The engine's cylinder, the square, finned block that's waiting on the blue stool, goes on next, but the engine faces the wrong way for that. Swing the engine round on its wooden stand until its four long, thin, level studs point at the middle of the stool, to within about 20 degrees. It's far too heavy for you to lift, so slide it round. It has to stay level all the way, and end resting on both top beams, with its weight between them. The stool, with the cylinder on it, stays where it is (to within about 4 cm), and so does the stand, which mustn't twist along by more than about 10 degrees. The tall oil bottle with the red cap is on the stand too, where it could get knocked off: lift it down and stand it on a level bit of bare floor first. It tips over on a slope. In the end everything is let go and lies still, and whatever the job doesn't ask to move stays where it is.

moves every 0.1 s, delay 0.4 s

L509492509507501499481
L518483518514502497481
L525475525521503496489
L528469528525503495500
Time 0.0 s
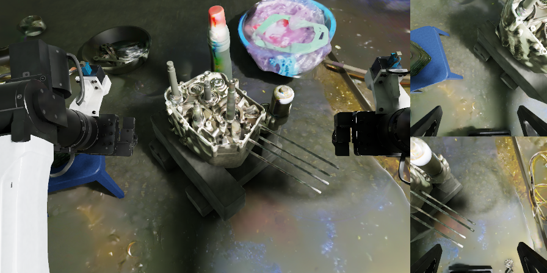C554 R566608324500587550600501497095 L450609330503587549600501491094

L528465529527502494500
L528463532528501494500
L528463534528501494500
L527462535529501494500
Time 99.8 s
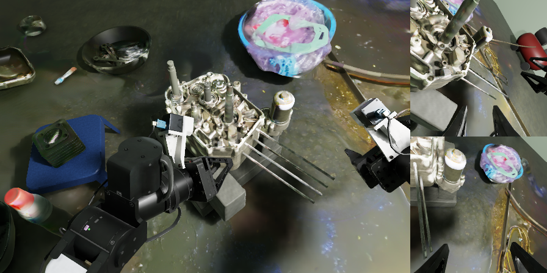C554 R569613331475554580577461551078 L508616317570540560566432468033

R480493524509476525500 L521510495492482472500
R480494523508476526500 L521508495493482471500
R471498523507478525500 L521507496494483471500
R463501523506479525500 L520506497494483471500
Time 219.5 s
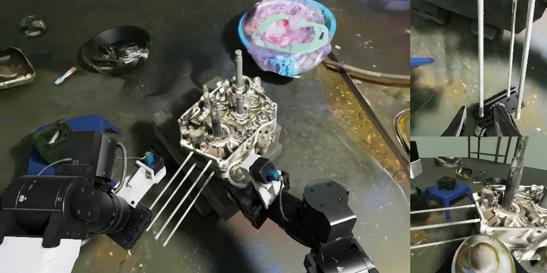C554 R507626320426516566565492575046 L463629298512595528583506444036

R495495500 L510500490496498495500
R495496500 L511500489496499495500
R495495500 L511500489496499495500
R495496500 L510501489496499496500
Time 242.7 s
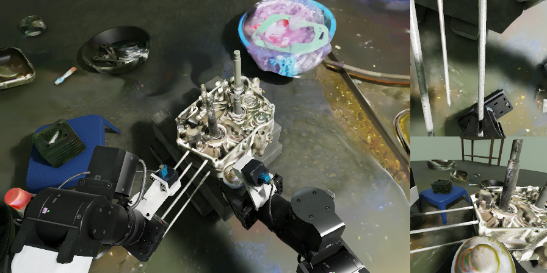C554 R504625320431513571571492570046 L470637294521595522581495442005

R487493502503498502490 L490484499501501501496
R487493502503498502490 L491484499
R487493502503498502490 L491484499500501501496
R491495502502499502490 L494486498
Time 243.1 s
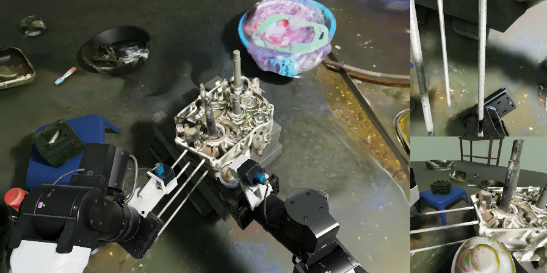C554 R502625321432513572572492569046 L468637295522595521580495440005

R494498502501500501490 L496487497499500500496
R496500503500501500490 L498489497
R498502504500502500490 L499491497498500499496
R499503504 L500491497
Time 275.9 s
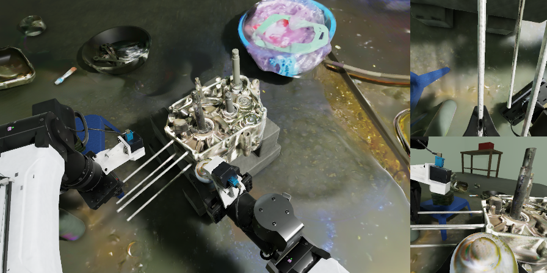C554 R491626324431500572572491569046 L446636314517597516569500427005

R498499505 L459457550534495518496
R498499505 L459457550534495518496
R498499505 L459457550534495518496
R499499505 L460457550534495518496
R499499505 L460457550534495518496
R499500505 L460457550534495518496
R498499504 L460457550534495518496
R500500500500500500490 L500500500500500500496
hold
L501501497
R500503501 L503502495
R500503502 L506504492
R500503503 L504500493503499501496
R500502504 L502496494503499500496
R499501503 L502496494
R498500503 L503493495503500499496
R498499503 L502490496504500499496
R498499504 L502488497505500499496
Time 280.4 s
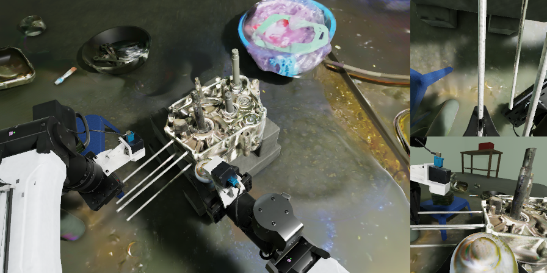C554 R491626324431500572572491569046 L446636314514597519569504428005

R490499507499502500490 L495483504504508498496
R489499508 L494482506506508499496
R489499508499503500490 L493482507507509501496
R500500500500500500490 L500500500500500500496
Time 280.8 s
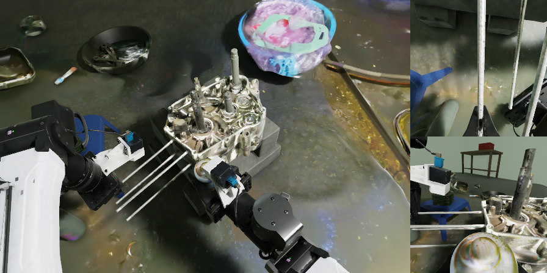C554 R490626324431500572572490569046 L446636315516597518569502427005

R500500500 L500500500500500500496
R505501497 L504500496
R504503498 L507500493
R502504498 L506500493
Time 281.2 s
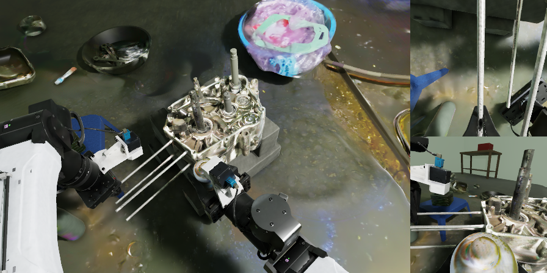C554 R490626325432500573573490568046 L446636314520597515568497427005

R500504498 L504501494
R500504499 L504502494
R500504499 L504502494
R499504500 L503500495501501499496
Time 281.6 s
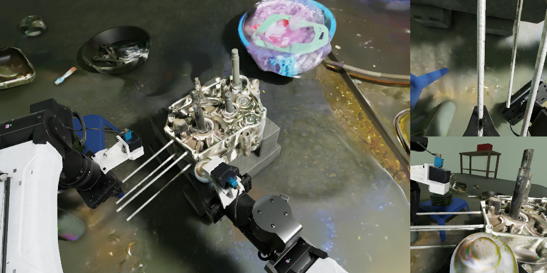C554 R491626324432499573573491568046 L446636314519597515568498427005

R497503502 L501497496502502500496
R496503503498500498490 L500495498503503500496
R496502504 L499493499504503500496
R495500505 L498491500505504500496
R495499507 L496489501506505501496
R494498509498501499490 L495487503507505501496
R493498510 L494484504508506501496
R492498510498502499490 L493484505508506502496
R492498510498503499490 L493484506508507502496
R492498511498503499490 L492483507508507502496
R491498511498503500490 L492483507508507502496
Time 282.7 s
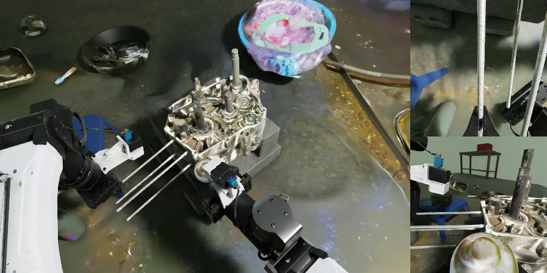C554 R490626325432500573573490568046 L446636314519597515568498427005

R492498511499503500490 L492482508509508503496
R491498511499504500490 L491482509509508503496
R490498512499504500490 L490482510509508504496
R490498512499504500490 L490482511509509504496
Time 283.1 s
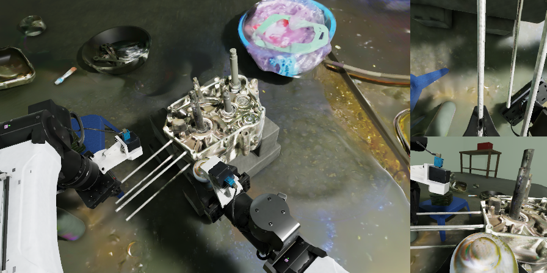C554 R490626325432500573573490568046 L446636314520597515568497427005

R489498513498503500490 L489482512509509504496
R488498513499503500490 L488481513510509505496
R487498513498503500490 L487481513510509505496
R487498514498503500490 L486481514511509506496
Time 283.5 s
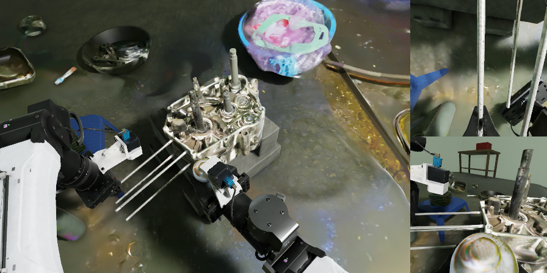C554 R490626325433500575574490566046 L446636315521597515568497427005

R487498514498503500490 L486481515511510506496
R500500500500500500490 L500500500500500500496
R500500500500500500490 L500500500
R501502498 L502500497
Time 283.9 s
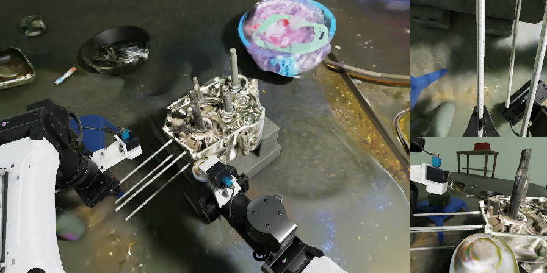C554 R490626325435500576575490565046 L445636315522597513567495426005

R501503499 L501501497
R502504499 L501501497
R500504498 L500501497
R500504498 L501501497
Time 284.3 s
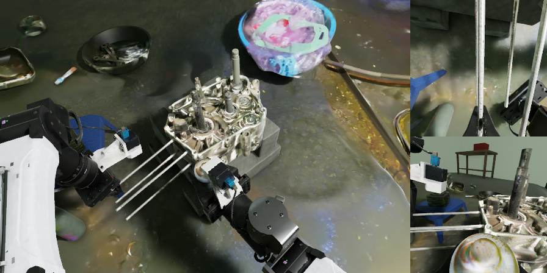C554 R490626325435500576576491565046 L446636315523596513567494426005

R501504499 L501501497
R501504499 L501501497
R501504499 L501501497
R500504498 L501501497
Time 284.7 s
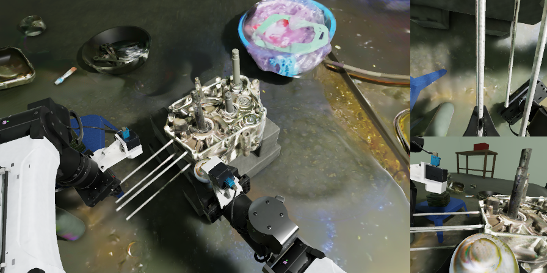C554 R490626325435500576576491565046 L446636315522597513568494427005

R500504498 L501501497
R500504498 L501501497
R501504499 L501501497
R501504499499500499518 L501501497
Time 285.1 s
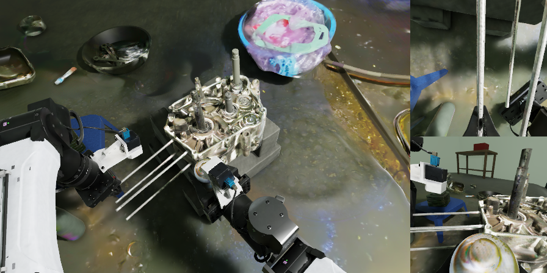C554 R490626325435500576576491565046 L446636315521597515568496427005

R501504499499500499518 L501501497
R501504499499500499516 L501501497
R501493500500500504500 L501501497
R500484500502500507500 L501501497
R500482500503500507500 L501501497
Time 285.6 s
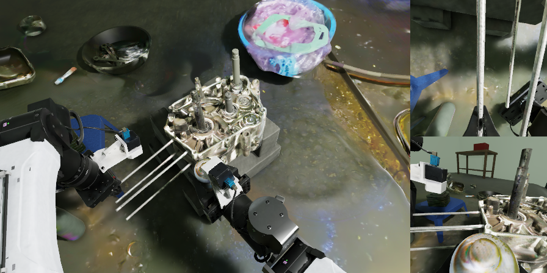C554 R490629325435504576575488565062 L446636315521597515568496427005

R509483490503501507500 L501501497
R518483479503501507500 L501501497
R520489470506499501500 L501501497
R517502469506498494500 L501501497
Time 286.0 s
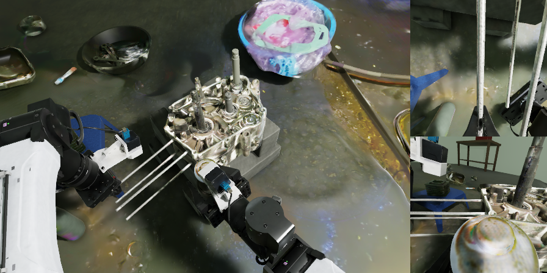C554 R491632324434507575574487566062 L446636315521597515568496427005

R501514480508497485500 L502501497
R491520490510497480500 L501501497
R484519497514498478500 L501501497
R484515499517498478500 L501501497
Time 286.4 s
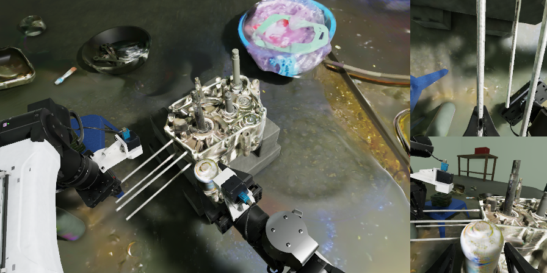C554 R496623318434496575575488565062 L446636315521597515568496427005

R481510496518495478500 L502501497
R476509493518492477500 L503500497
R470508490519489477500 L503500497
R464508486519486476500 L503500497
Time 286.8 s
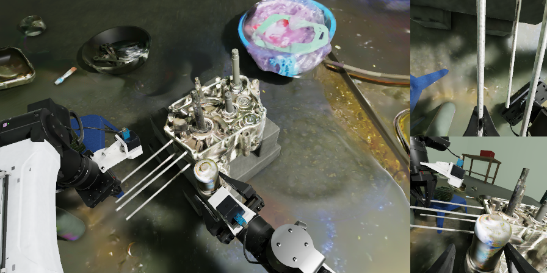C554 R495625315433495574571467562062 L446636315521597515568497427005

R459507481519482476500 L503500497
R454507476519478475500 L503500497
R449506473520474473500 L503500497498501498496
R445507471523473469500 L504499496498501497496
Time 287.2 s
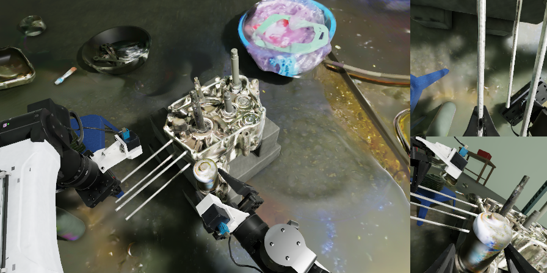C554 R496626318439495579567445549062 L446636315521597515568497427005

R440507470526471464500 L505499496498501497496
R434508469530470459500 L505499496498501497496
R434508469530469460507 L505499496498501497496
R429508468534468455500 L505499496498501497496
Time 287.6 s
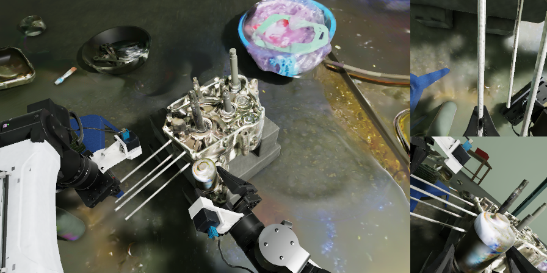C554 R495627319441494580565438544065 L445636315520597515568498427005

R429508468533467455500 L505499496498501497496
R429508468533467455500 L505499496498501497496
R429508468533467455500 L505499496498501497496
R429508468533467455500 L505499496498501497496
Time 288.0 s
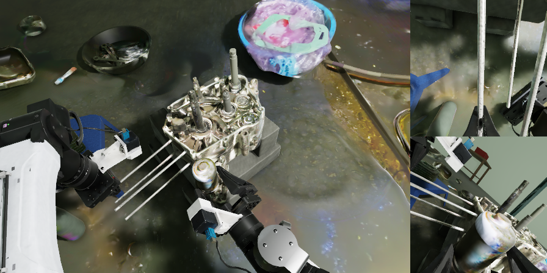C554 R495627319441494581564436542067 L445636315520597515568498427005

R429508468533467455500 L505499496498501497496
R429508468533467455500 L504499496498501497496
R429508468533467455500 L505499496498501497496
R429508468533467455500 L505499496498501497496
R429508468533467455500 L505499496498501497496
R429508468533467455500 L505499496498501497496
R429508468533467455500 L504499496498501497496
R429508468533467455500 L505499496498501497496
R429508468533467455500 L505499496498501497496
R500500500500500500500 L504499496498501497496
L504499496498501497496
R502500499 L505499496498501497496
R501503500500498497500 L505499496498501497496
R500503499500498497500 L504499496498501497496
R497503499500498496500 L503500497498501497496
R497503499501498496500 L503500497498501497496
R497503499501498496500 L503500497498501497496
R497503499501498496518 L503500497498501497496
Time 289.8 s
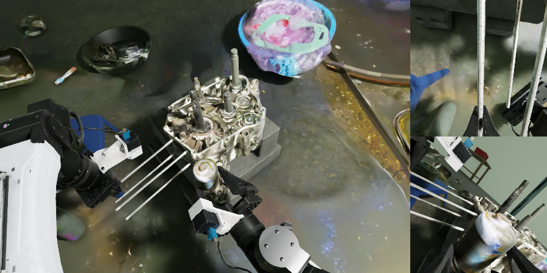C554 R496627319441494581565437543066 L446636315520597516568498426005

R497503499501498496518 L503500497498501497496
R498502500500499498512 L503500497498501497496
L503500497498501497496
R501499502 L503500497498501497496
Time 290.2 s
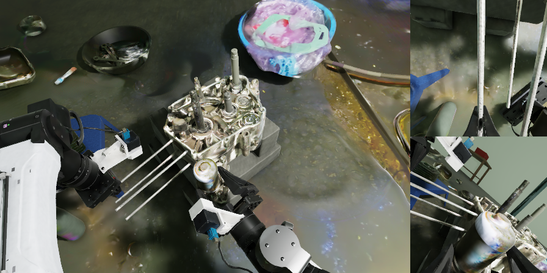C554 R495627319440495580563436543072 L446636315520597516568498426005

R501499502 L503500497498501497496
R507494493 L502500497498501497496
R513489485 L503500497498501497496
R511488480503498498500 L502500497498501497496
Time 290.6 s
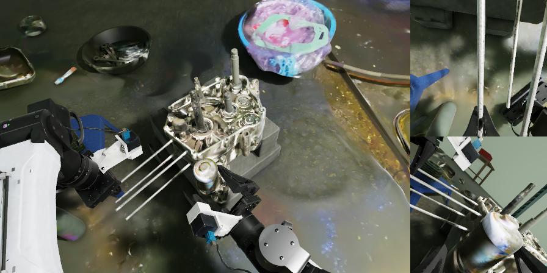C554 R495628318439496579560433543083 L446636315520597516568498426005

R505496480505495492500 L502500497498501498496
R493511487506492483500 L502500497498501498496
R485519490507490478500 L502500497498501498496
R482516491510488477500 L502500497498501498496
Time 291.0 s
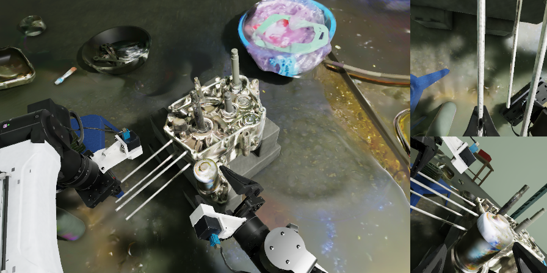C554 R498622315438490578563434541083 L446636315520597516568498426005

R482511491512487478500 L502500497498501498496
R482505491514487480500 L502500497498501498496
R481500490515486481500 L502500497498501498496
R477499488516483480500 L503500497498501498496
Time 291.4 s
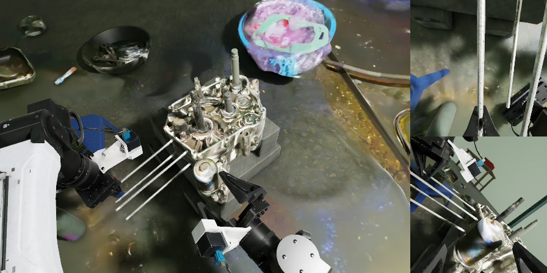C554 R495624311431496572548422541083 L446636315520597516568498426005

R500500500500500500500 L503500497498501498496
R500500500500500500500 L503500497498501498496
R503501503 L502500497498501498496
R503498502 L502500497498501498496
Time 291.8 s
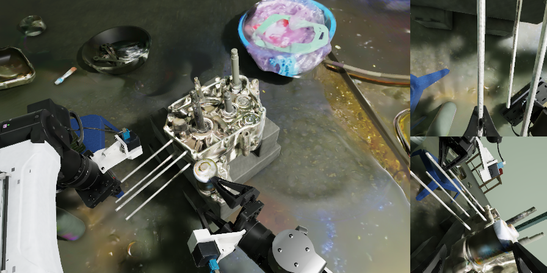C554 R494627310427500569535414537083 L446636315520597516568498426005

R502496501 L502500497498501498496
R500496499 L502500497498501498496
R500495499 L502500497498501498496
R500495499 L502500497498501498496
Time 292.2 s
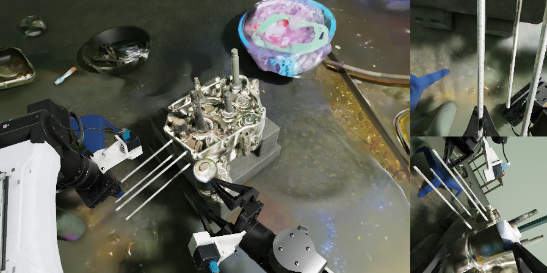C554 R495628311427502569533413537083 L446636315520597516568498426005

R498495491500500502460 L502500497498501498496
R497496484500500502460 L502500497498501498496
R493497480503498499477 L502500497498501498496
R493501484505498495500 L502500497498501498496
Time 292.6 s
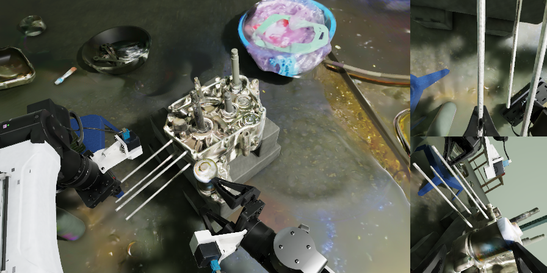C554 R495628311427502569532413537083 L446636315520597516568498426005

R491507492508497489500 L502500497498501498496
R488511495511496484500 L502501497498501498496
R485509496514493483500 L502500497498501498496
R482505494516491483500 L502500497498501498496
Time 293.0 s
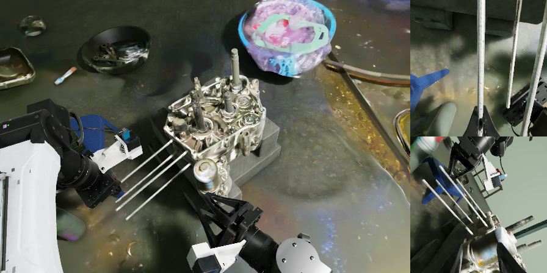C554 R493625305424498565533413536044 L446636315520597516568498426005

R480498492518488484500 L502500497498501498496
R480491491520488486500 L502500497498501498496
R472488497520489488500 L502500497498501498496
R465489503520491489500 L502500497498501498496
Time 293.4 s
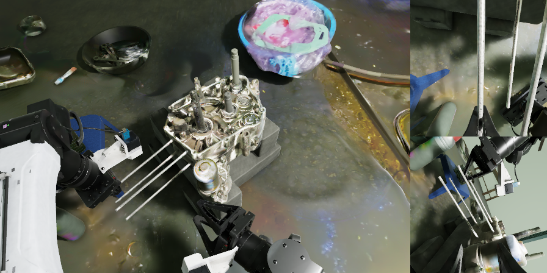C554 R489630303421505561518407531044 L446636315520597516568498426005

R460490510518494492500 L502500497498501498496
R464486512517497496500 L502500497498501498496
R470481511516499500500 L502500497498501498496
R482476508514500503500 L502500497498501498496
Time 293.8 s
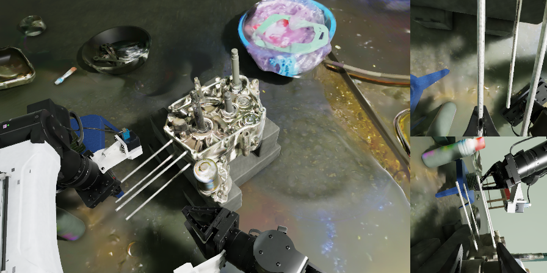C554 R481632302415513552496402518044 L446636315520597516568498426005

R486478509511501504500 L502500497498501498496
R488483509509502504500 L502500497498501498496
R487487510507502503500 L502500497498501498496
R488489508506502502500 L502500497498501498496
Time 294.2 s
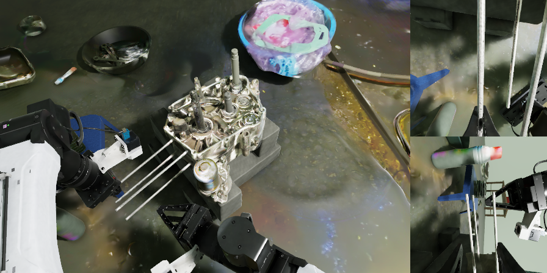C554 R470634305414516548487401509044 L446636315520597516568498426005

R490488507505501503500 L502500497498501498496
R491488507505501503500 L502500497498501498496
R491490507505501502500 L502500497498501498496
R491491506505501502500 L502500497498501498496
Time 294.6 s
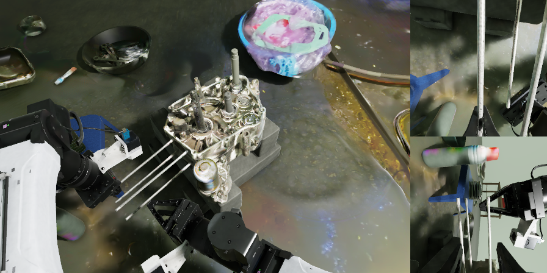C554 R466633307414513549487401505044 L446636315520597516568498426005

R493491505504501502500 L502500497498501498496
R495491503504501502500 L502500497498501498496
R497491502504501502500 L502501497498501498496
R498492502504501502500 L502500497498501498496
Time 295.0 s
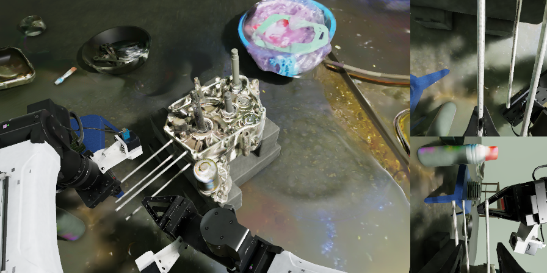C554 R464632309414512549488401504044 L446636315520597516568498426005

R498493502503501502500 L502500497498501498496
R498493501503501502500 L502500497498501498496
R499494501503501502500 L502501497498501498496
R499495501 L502500497498501498496
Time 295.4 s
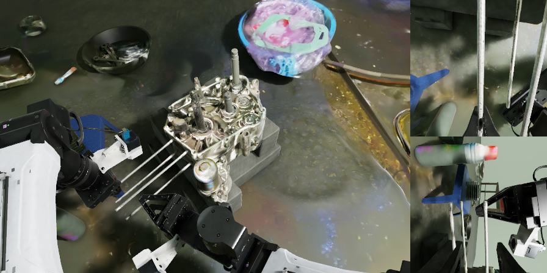C554 R463632309414512549488401503044 L446636315520597516568498426005

R500497501 L502500497498501498496
L502500497498501498496
L502500497498501498496
L502500497498501498496
